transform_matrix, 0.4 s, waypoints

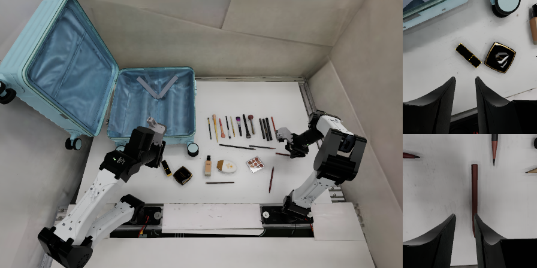R 263 -375 46, -1 41 -91, 98 -18 -9, 26. L 193 213 181, 60 -24 -77, -37 -93 0, 28. Camera -168 40 965, 51 0 -86, -1 -100 0
right matrix: 0.197 0.980 -0.005 0.263 0.896 -0.178 0.407 -0.375 0.398 -0.085 -0.914 0.046; gripper: 0.026
left matrix: 0.711 -0.373 0.596 0.193 -0.285 -0.928 -0.240 0.213 0.643 0.001 -0.766 0.181; gripper: 0.028

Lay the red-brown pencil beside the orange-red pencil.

right matrix: 0.154 0.987 0.044 0.276 0.890 -0.157 0.427 -0.374 0.429 -0.027 -0.903 0.050
left matrix: 0.732 -0.178 0.657 0.196 -0.134 -0.984 -0.117 0.238 0.667 -0.003 -0.745 0.186
